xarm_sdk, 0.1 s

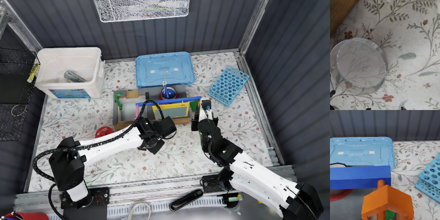R 279 -218 189, 95 -2 -30, -3 -100 0, 25. L 189 4 89, 22 3 -98, -69 -70 -18, 24. Camera -91 -49 923, 46 -3 -89, -10 -99 -2
right.set_servo_cartesian([278.9, -218.1, 189.0, 179.9, -72.7, -1.4])
right.set_gripper_position(229)
left.set_servo_cartesian([188.5, 3.5, 89.0, -169.8, -7.7, -46.2])
left.set_gripper_position(222)

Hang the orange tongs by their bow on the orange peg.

right.set_servo_cartesian([279.0, -214.4, 185.2, 180.2, -72.3, -0.2])
right.set_gripper_position(187)
left.set_servo_cartesian([188.6, 3.5, 89.0, -169.8, -7.7, -46.2])
left.set_gripper_position(223)
